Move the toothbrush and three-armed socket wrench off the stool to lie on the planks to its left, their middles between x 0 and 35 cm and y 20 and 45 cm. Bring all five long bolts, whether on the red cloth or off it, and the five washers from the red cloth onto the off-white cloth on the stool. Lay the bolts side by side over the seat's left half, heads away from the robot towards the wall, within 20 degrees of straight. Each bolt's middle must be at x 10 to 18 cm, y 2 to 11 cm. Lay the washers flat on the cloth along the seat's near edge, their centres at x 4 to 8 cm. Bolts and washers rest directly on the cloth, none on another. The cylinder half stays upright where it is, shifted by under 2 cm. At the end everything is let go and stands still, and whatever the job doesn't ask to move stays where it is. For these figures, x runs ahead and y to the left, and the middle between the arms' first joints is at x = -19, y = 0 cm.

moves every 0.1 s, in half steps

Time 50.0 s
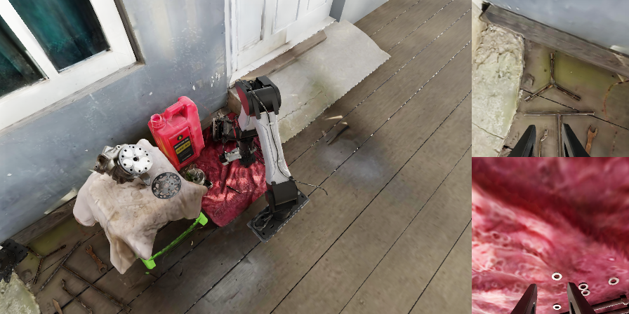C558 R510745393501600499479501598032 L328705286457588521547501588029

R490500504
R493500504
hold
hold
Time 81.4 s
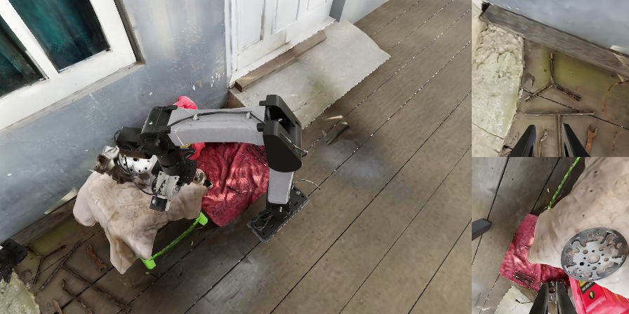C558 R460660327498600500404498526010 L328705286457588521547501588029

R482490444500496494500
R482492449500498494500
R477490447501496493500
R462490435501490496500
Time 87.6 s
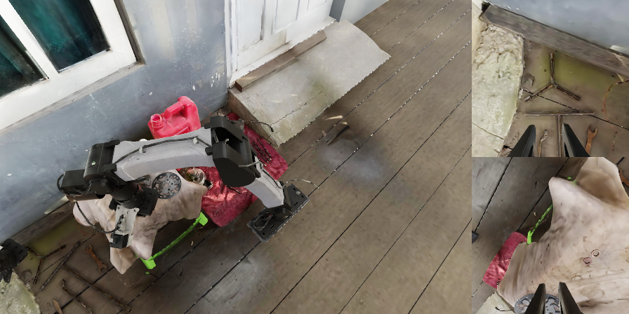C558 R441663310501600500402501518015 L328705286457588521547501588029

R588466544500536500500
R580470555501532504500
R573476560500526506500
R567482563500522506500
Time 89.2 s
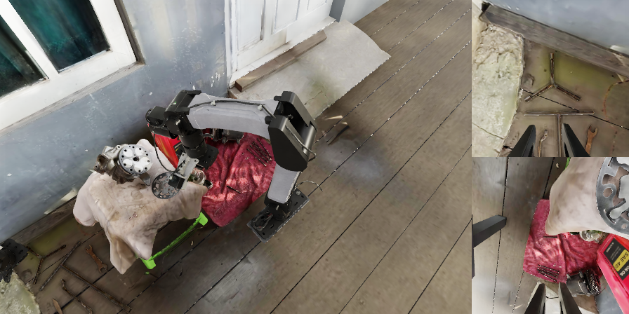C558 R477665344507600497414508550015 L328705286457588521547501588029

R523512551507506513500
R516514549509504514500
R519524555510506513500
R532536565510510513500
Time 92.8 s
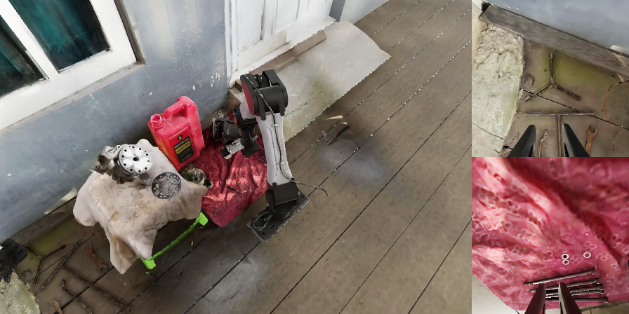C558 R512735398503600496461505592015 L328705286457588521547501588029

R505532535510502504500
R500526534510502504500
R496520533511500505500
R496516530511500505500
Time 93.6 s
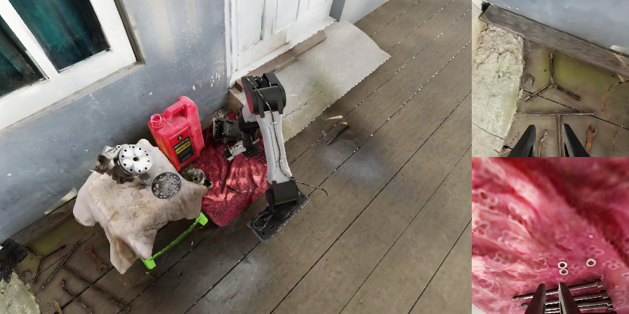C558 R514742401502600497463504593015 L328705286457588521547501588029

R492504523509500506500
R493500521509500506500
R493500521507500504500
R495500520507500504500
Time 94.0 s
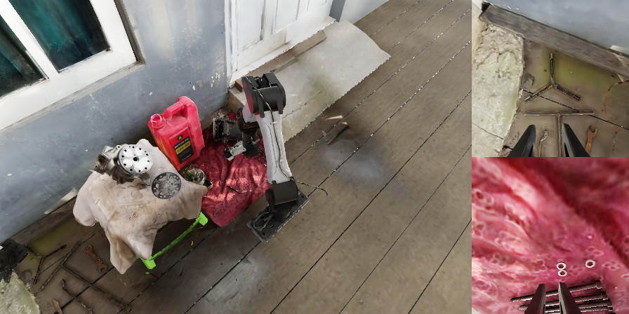C558 R514743401502600497463503593015 L328705286457588521547501588029

R493500518507500504500
R495500517507500504500
R493500516507500504500
R493500516507500504500
R493500516507500504500
R495500514507500504500
R495500514507500504500
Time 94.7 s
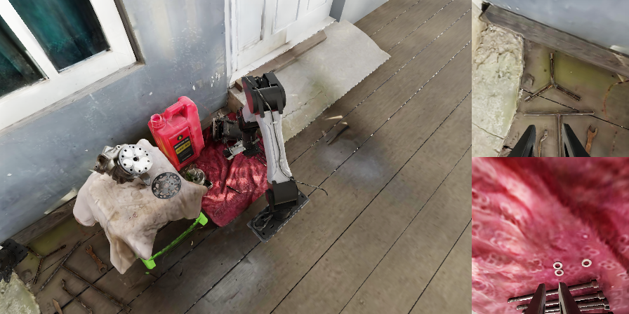C558 R514743402501600498463502593015 L328705286457588521547501588029

R496500513506500503500
R496500510
R497500509
R497500509
R497500509
R497500509
R497500509
R497500509
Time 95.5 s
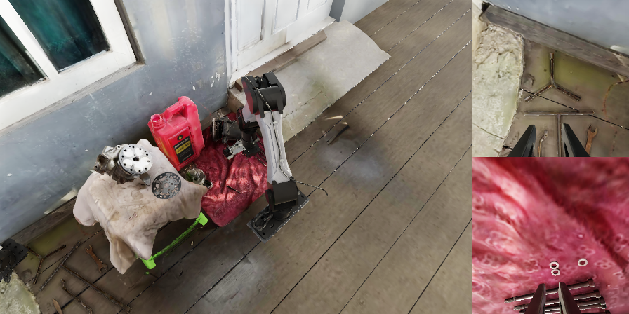C558 R513743403501600500463501593015 L328705286457588521547501588029

R499500504
hold
hold
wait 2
R503506500499500501507
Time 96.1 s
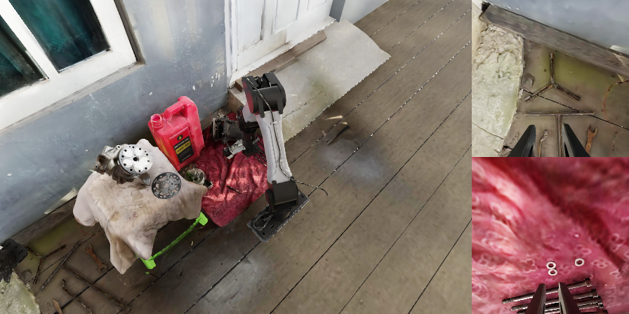C558 R513743403500600501463499593017 L328705286457588521547501588029

R504512501499500501507
R506518503
R504516504
R500514508
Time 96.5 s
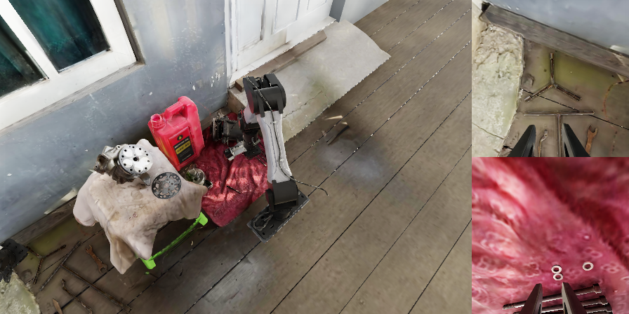C558 R514745402500600499463501593022 L328705286457588521547501588029

R497512511
R497508511
R497506509
R497502509
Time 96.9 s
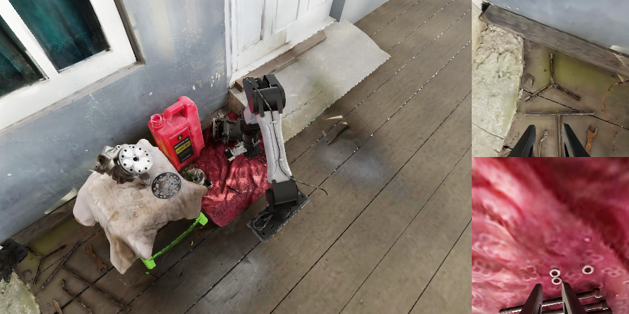C558 R514746403500600499463501593022 L328705286457588521547501588029

R499500507
R497500506
R497500506
R497500506
R497500506
R497500506
R497500506
R499500504
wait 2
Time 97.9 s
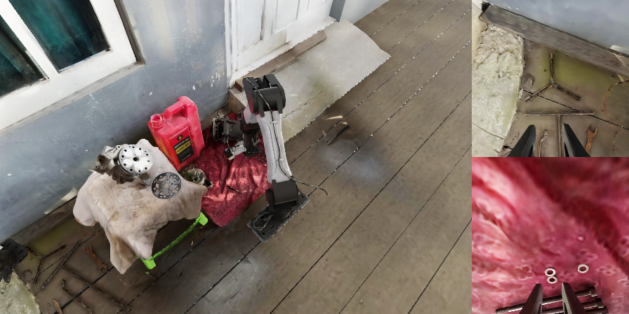C558 R514746404500600500463500593022 L328705286457588521547501588029

hold
R500508497
R499514499
R500516500
R499510501
R499504504
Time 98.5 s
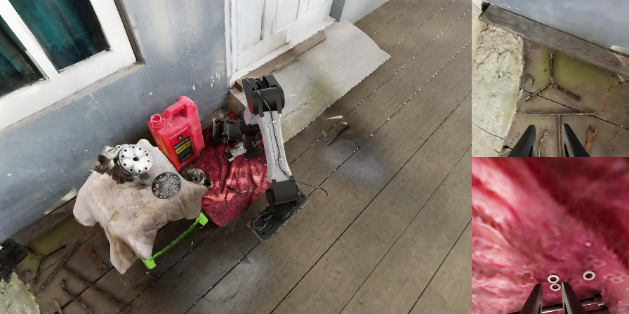C558 R514748403500600499463501593022 L328705286457588521547501588029

R499502504
R499502504
R499502504
R499502504
R499502504
R499502504
R499502504
R499502504
R500502503503500500486
R499506501501500499486
R501506496499500499493
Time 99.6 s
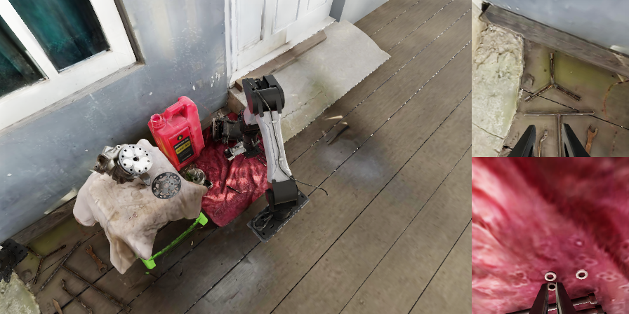C558 R514748405499600501463498593010 L328705286457588521547501588029

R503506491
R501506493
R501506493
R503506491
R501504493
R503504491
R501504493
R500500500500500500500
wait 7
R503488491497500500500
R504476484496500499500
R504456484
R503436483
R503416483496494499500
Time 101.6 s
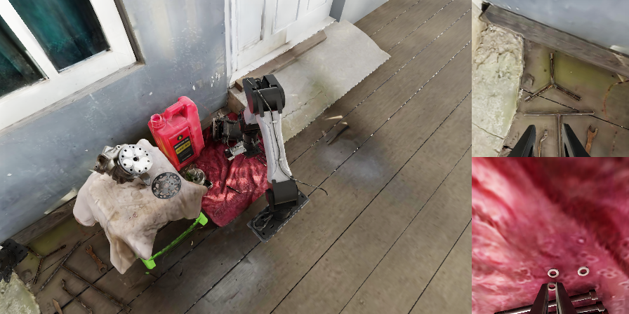C558 R514746404499600501463499593010 L328705286457588521547501588029

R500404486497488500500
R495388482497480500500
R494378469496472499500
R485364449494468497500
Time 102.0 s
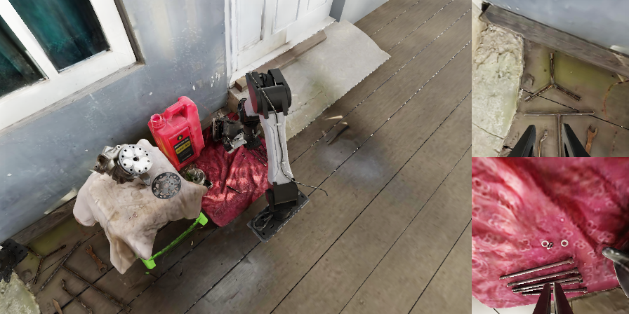C558 R513731406498600505455495589005 L328705286457588521547501588029

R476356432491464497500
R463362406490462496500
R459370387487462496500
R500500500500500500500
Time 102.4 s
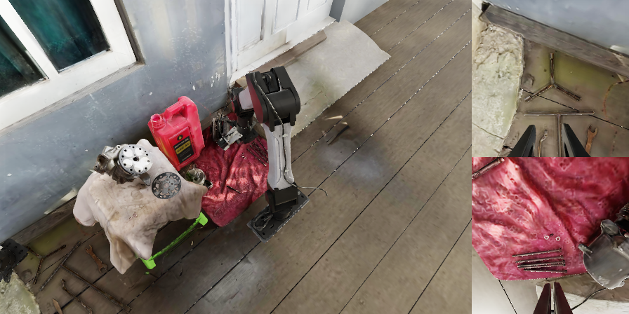C558 R506711400496600507440492580005 L328705286457588521547501588029

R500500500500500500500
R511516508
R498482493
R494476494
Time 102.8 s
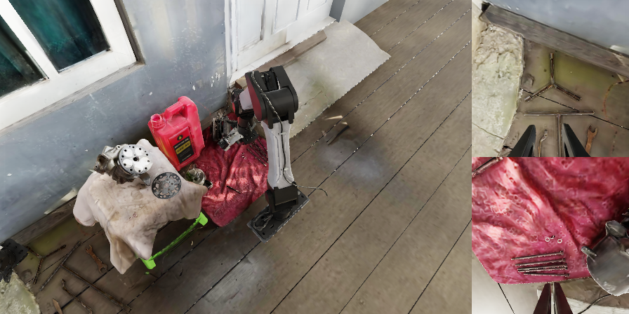C558 R507715401497600505442494581005 L328705286457588521547501588029

R496476496
R496476496
R496476496
R496476496
R496476496
R497478494
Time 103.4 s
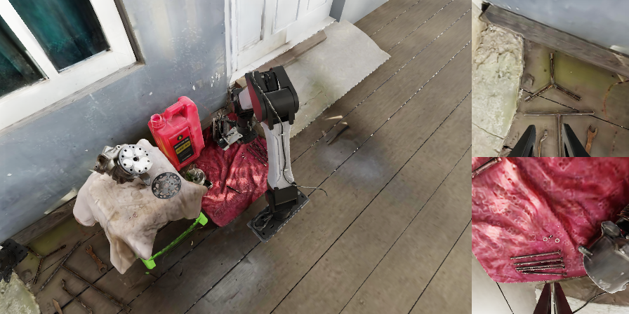C558 R506714402496600507441492581005 L328705286457588521547501588029

R503486494
R506496491
R507504490
R507504490
R508504491
R507504493
R507504493
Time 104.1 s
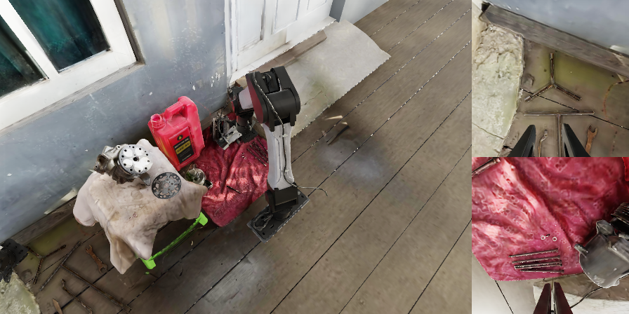C558 R506712402495600508441490580005 L328705286457588521547501588029

R506520497494504494512
R507536501494506492512
R507564510491510489507
R507592518487514485500
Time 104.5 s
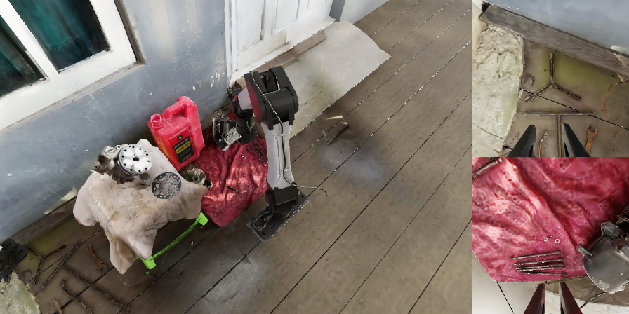C558 R506714401497600507441493581016 L328705286457588521547501588029

R506578523493512487500
R506576528496512490500
R507572530498512493500
R506580534498512493500
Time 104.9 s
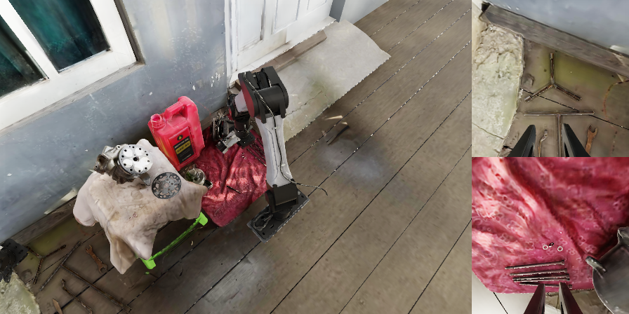C558 R506726404501600501444500583016 L328705286457588521547501588029

R510566521498510493500
R512558517499508496500
R513552518501508499500
R513554521500506500500
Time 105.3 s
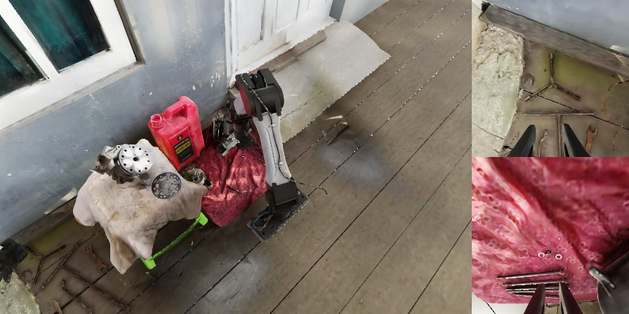C558 R506732405502600501445500583016 L328705286457588521547501588029

R514554514
R514550514
R513544513
R511544511
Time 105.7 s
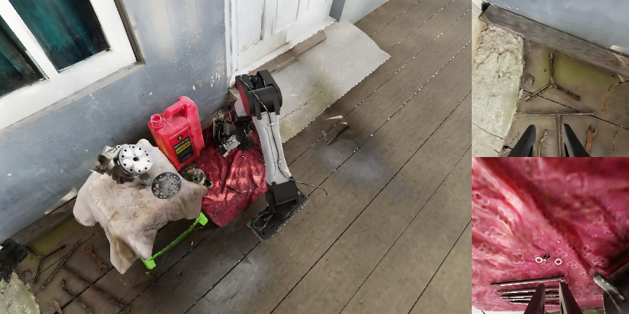C558 R507736406502600501446500584016 L328705286457588521547501588029

R510544510499504501500
R511544508
R511540505
R509534506
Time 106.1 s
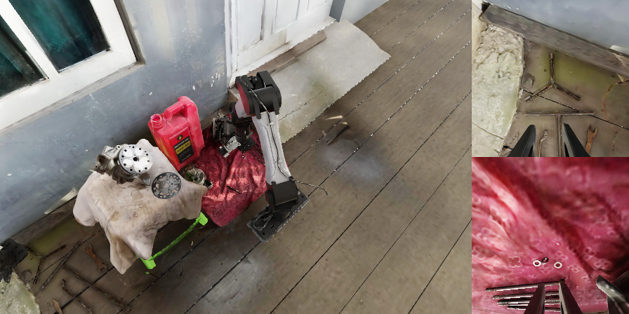C558 R507739407502600501447500585016 L328705286457588521547501588029

R509528506
R507528504
R509528503
R507528501
R507528501
R508528500
R508528500
R510528501
R508528500
R508528500
R508528500
R508528500
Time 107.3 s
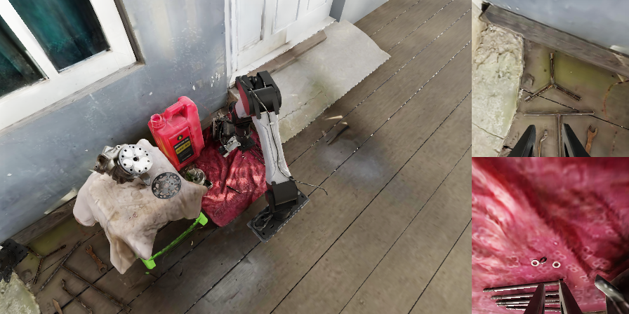C558 R507739408502600502447499585016 L328705286457588521547501588029

R508528500
R507524498
R503512500
R497504503
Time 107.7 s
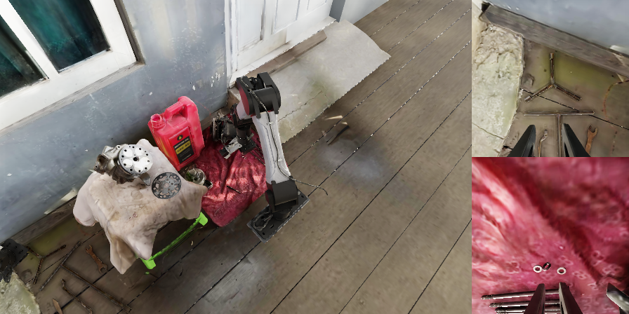C558 R509742407502600500448501585016 L328705286457588521547501588029

R496500504
hold
hold
hold
R501506501499500501506
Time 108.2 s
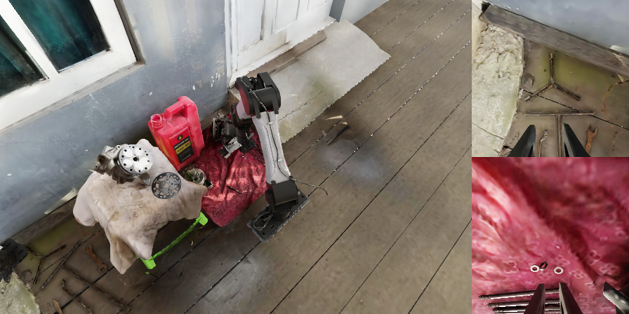C558 R508742408502600500448501585018 L328705286457588521547501588029

R503512503499500501506
R506516503
R507514501
R504514501
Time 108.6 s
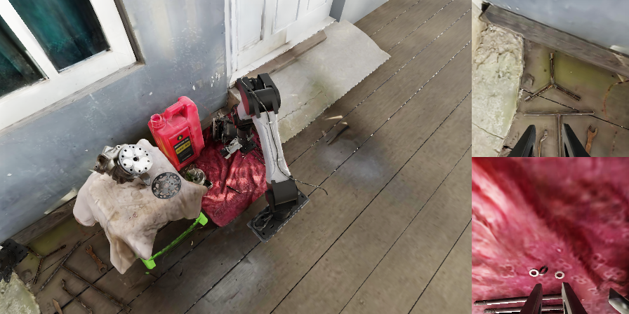C558 R509745408501600499448501585022 L328705286457588521547501588029

R501512501
R500510503
R501506501
hold
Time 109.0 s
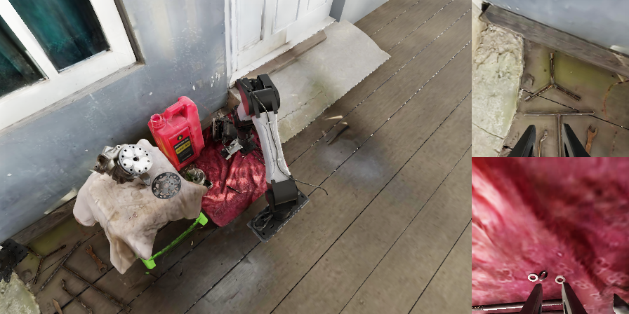C558 R509746408501600499447501585022 L328705286457588521547501588029

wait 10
R500508500
R500514500
R500514500
R499508499
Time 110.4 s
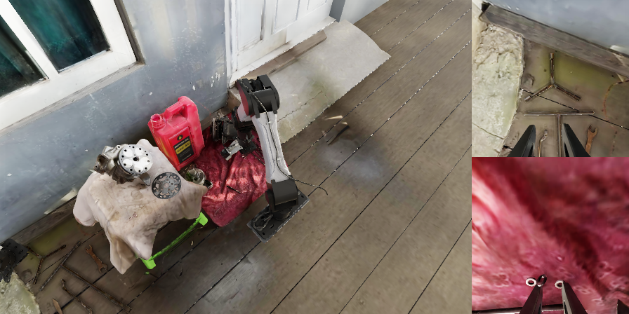C558 R509748408501600500448501585022 L328705286457588521547501588029

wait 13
R504492490497500500500
R505482483496500499500
R505474483
R504468484
R501472487
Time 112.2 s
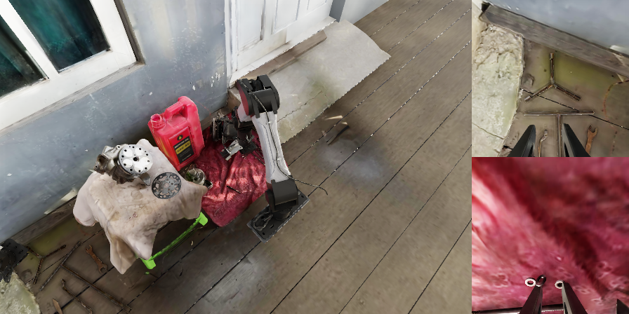C558 R509748408501600500448500585022 L328705286457588521547501588029

R498476490
R497480494499500499500
R497484497
R497482497
R497482497
R497482497
R497482497
R497482497
R497484497
R497484497
R497484497
R500484497
